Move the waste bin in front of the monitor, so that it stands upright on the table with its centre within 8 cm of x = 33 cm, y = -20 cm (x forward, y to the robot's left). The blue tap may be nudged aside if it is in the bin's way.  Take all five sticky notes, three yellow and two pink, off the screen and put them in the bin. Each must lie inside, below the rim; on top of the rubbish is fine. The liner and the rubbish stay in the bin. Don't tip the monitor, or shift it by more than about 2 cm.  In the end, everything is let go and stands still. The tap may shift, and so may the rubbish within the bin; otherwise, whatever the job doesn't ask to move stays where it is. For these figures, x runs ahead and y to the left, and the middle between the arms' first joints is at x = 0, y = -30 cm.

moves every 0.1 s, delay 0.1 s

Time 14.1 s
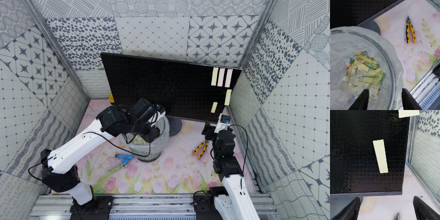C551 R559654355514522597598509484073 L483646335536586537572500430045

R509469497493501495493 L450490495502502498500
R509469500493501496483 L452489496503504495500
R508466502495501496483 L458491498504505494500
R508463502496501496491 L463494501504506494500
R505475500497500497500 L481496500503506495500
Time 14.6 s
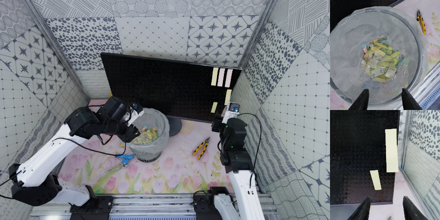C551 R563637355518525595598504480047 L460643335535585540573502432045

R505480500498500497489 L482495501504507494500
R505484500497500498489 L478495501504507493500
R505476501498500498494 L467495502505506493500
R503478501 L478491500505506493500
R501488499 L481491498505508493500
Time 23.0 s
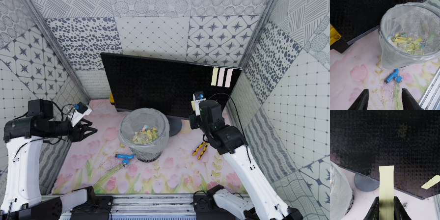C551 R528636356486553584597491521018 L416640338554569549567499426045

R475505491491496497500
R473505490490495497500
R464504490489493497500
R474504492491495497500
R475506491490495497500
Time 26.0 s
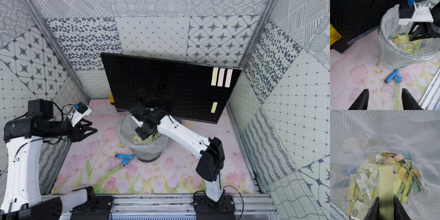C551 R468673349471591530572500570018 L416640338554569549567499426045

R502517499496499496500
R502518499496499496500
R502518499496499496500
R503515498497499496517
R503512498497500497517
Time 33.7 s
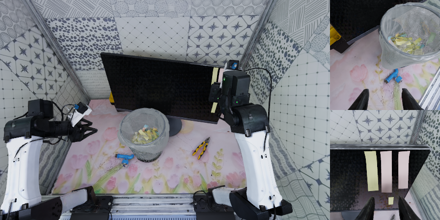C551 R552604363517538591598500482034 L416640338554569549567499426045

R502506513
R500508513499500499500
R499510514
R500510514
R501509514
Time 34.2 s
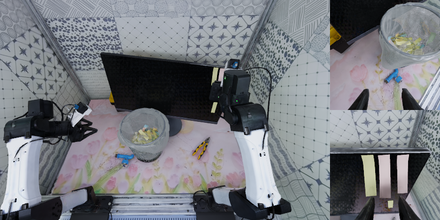C551 R554604366517537591598501481034 L416640338554569549567499426045

R501510514498501500500
R500510514
R499509511
R499508509
R499507506
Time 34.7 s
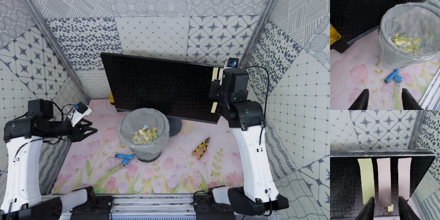C551 R554605369518537591598500481034 L416640338554569549567499426045

R499507505
R499507505
R499507505
R499506505
R500505503
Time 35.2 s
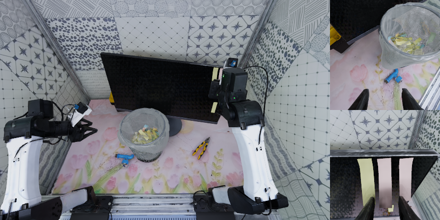C551 R554606370518538591598500481034 L416640338554569549567499426045

R500503502
hold
hold
hold
R500500499500500500495
R500500499500500500495
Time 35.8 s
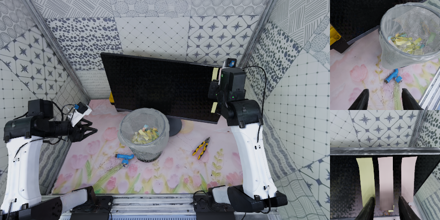C551 R554607370518539591598500481033 L416640338554569549567499426045

R500500499500500500494
R500500500500500500494
R500500500500500500494
R500500499500500500494
R500500500500500500494
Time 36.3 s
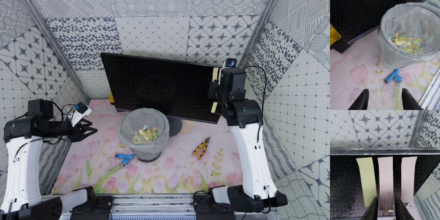C551 R554607370518539591598500481022 L416640338554569549567499426045

R500500500500500500494
R500499499500500500494
R500499499500500500494
R500499499500500500495
R500499499500500500495
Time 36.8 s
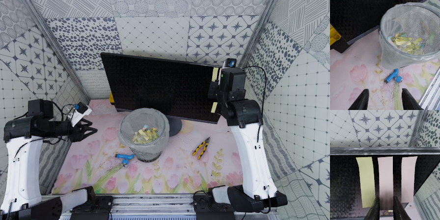C551 R554607370518539590598500481018 L416640338554569549567499426045

R500499499500500500507
hold
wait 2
R498500489499498500500
R496500479498497499500
R485505470495493498500
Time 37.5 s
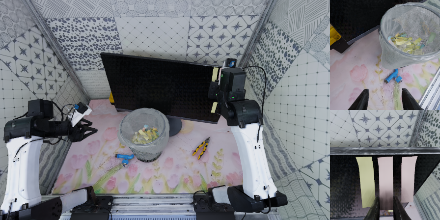C551 R554607370518539590598500481018 L416640338554569549567499426045

R475509464493489498500
R475512470492490498500
R472519480490490497500
R468525488489490496500
R462527491489489496500
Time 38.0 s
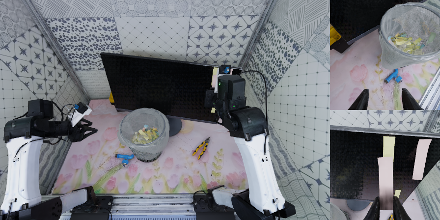C551 R544608360506544590600498494018 L416640338554569549567499426045

R475522495491494497500
R475523496490494496500
R472524495490493496500
R463524493490490496500
R474517494493493497500
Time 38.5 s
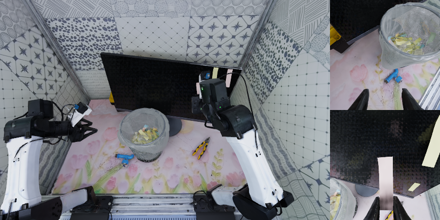C551 R530616357495554584599494509018 L416640338554569549567499426045

R475516494493494497500
R472516494492493497500
R463519493491490497500
R474516495493493497500
R474517493492492497500
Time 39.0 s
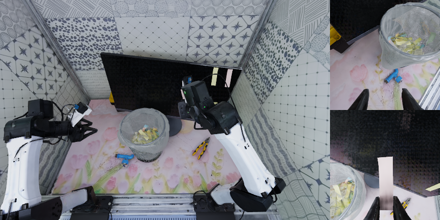C551 R517622355487562578597492522018 L416640338554569549567499426045

R470516492492491498500
R461518490491488498500
R470516493492491498500
R470517492491491498500
R468516491491490498500
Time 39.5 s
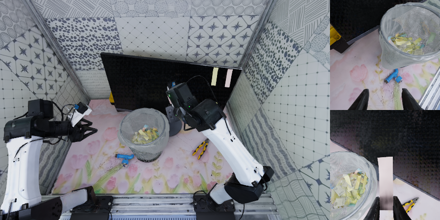C551 R505628354481569570594492534018 L416640338554569549567499426045

R460519489490488498500
R470517491492490498500
R471519491491491498500
R469518490491490498500
R461520489490487498500
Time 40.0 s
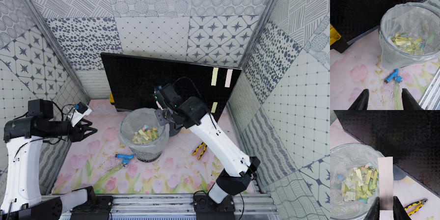C551 R493634352474575560589494546018 L416640338554569549567499426045

R470518491492490497500
R473523491491490496500
R472525491491489496500
R468526490491488496500
R468535491491488495500
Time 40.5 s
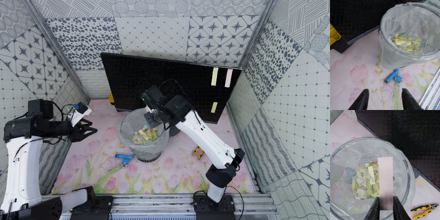C551 R481641350469581550583497556018 L416640338554569549567499426045

R471540492491488495500
R476537494492490496500
R480542497492491495500
R483546499493492495500
R487544499494493495500
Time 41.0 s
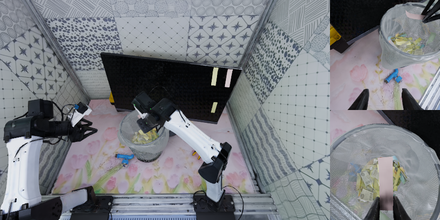C551 R472654349470587538577499564018 L416640338554569549567499426045

R489542500495494496500
R490536502496495497500
R492533502496496497500
R494530502496496497500
R495525500497496498500
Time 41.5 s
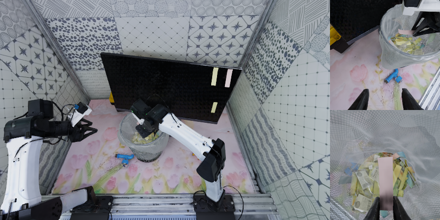C551 R469668349472591532574499568018 L416640338554569549567499426045

R497522500497497498500
R498520500497497498500
R498518501497498497500
R499519500497498497500
R499521500497498496500
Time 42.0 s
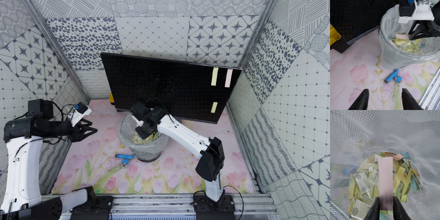C551 R468672350472591530572499569018 L416640338554569549567499426045

R500520499497497497500
R500519499497497497500
R501516499497498497517
R501513499497498497517
R501511498498498497510
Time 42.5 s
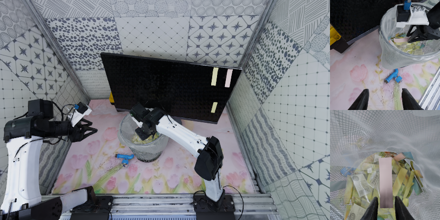C551 R468676350473592529572499570029 L416640338554569549567499426045

R502510498498498498500
R502510498498498498500
R502510498498498498500
R502508498498499498500
R501505499
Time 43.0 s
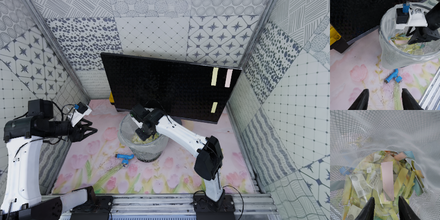C551 R468677350474592528571499570034 L416640338554569549567499426045

R501504499
R501503499
R501502499
R501501499
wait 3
R502489498501501501500
R503478497502501502500
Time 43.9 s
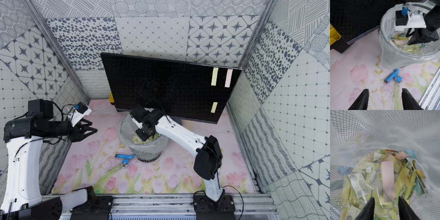C551 R468678350474593527571499571034 L416640338554569549567499426045

R504455496505503504500
R504432495508504507500
R510417496511506510500
R518414493512507510500
R534421492513511508500
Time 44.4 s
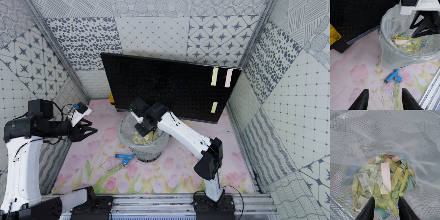C551 R469663350471590532573499569034 L416640338554569549567499426045

R546425495514513507500
R552439498514515506500
R551449502514515506500
R550458506514515505500
R536471505511511504500
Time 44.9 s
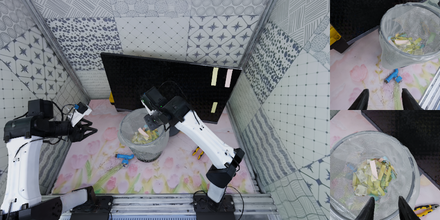C551 R483642349470582548581496558034 L416640338554569549567499426045

R533474506511511504500
R535473508512512505500
R542468509514514506500
R534468508513512506500
R534465507514511507500
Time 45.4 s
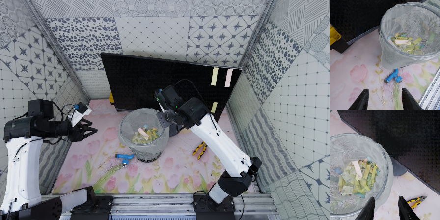C551 R498637351476578558588492547034 L416640338554569549567499426045

R535467508515512506500
R542468509515514506500
R533470507514511505500
R533467507515510506500
R535467507515511505500
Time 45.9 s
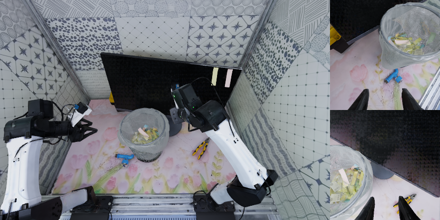C551 R511630353482570569594491534034 L416640338554569549567499426045

R542467508516512505500
R532469506514510504500
R532468505515509504500
R534467506515510504500
R542465507516512504500
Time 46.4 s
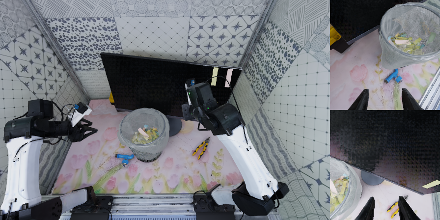C551 R524624356490562577598491520034 L416640338554569549567499426045

R532468504515509504500
R531467503515508504500
R532467504515508504500
R539465506516510505500
R528469504514507504500
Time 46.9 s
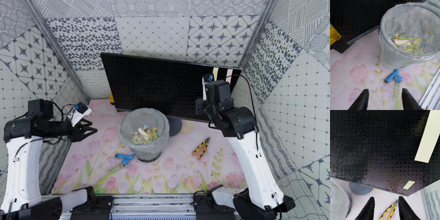C551 R539618359501554584600492504034 L416640338554569549567499426045

R527469504515506504500
R527469505515506503500
R530470506516507503500
R525469505515506503500
R515471502514503502500
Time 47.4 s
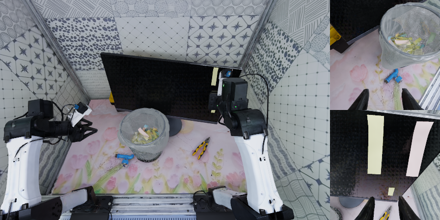C551 R553614362511546588599494491034 L416640338554569549567499426045

R511473503513502502500
R510475503512502502500
R511477503512502502500
R509478503511502501500
R507479503510502501500
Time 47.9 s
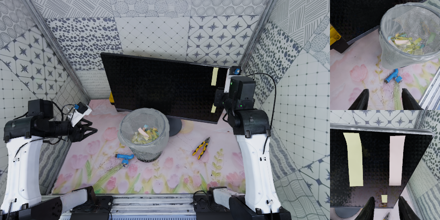C551 R558611364514541590599497486034 L416640338554569549567499426045

R506478502510501501500
R508479503510502501500
R508480504510502501500
R505482503509501500500
R502484502508500500500
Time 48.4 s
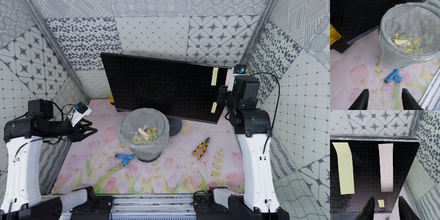C551 R561610365517538591598498483034 L416640338554569549567499426045

R500485501507500500500
R500484500507500500500
R500485500507500500500
R500485500507500500500
R500486499506500500500
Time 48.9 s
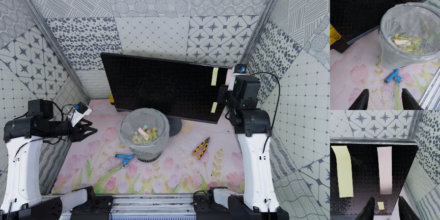C551 R562609366517536592598499483034 L416640338554569549567499426045

R500489497504500500500
R500492496503500500500
R500493496
R500495497
R500498498
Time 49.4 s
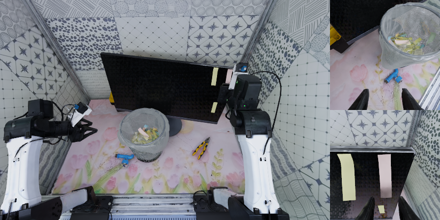C551 R562606366517532593598500483034 L416640338554569549567499426045

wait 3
R501502506
R501503510
R502504513
R502506514
R502506514
